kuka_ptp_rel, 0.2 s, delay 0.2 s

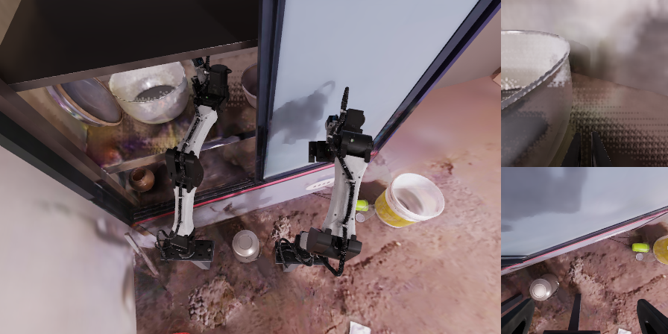R joints -13 76 99 -84 -6 -11, 272 -275 760, 49 -2 -87, -1 -100 1, 94. L joints -15 125 131 -21 -59 -14, 585 218 816, 70 70 -14, 71 -71 0, 10. Camera -173 -33 1393, 52 2 -85, 3 -100 0

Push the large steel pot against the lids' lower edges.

R: GRIP(94.0)
L: PTP_REL {A1 0.05, A2 -0.07, A3 -0.26, A4 0.27, A5 0.11, A6 0.04}
L: GRIP(9.1)
